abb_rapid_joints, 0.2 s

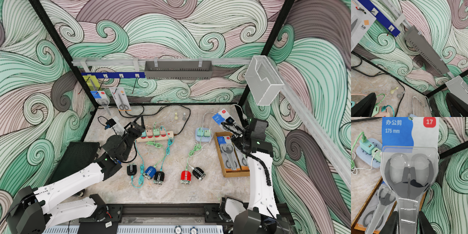R joints -18 64 62 -43 -10 -52, 313 -375 239, 71 -5 -70, 43 -77 48, 29. L joints -40 65 38 30 -31 -45, 343 133 311, 99 -16 2, -13 -68 72, 95. Camera -108 -69 883, 64 1 -77, 0 -100 -1
T_ROB_R: MoveAbsJ [-18.2,64.1,61.7,-43.2,-9.7,-52.5], vmax, fine, tool0;
T_ROB_R: g_MoveTo 28.5;
T_ROB_L: MoveAbsJ [-40.2,65.2,37.6,29.7,-30.7,-44.8], vmax, fine, tool0;
T_ROB_L: g_MoveTo 95.2;

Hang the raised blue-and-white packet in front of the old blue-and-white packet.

T_ROB_R: MoveAbsJ [-11.6,60.8,59.2,-36.2,-6.8,-54.8], vmax, fine, tool0;
T_ROB_R: g_MoveTo 22.8;
T_ROB_L: MoveAbsJ [-44.6,71.1,41.2,31.8,-36.2,-54.1], vmax, fine, tool0;
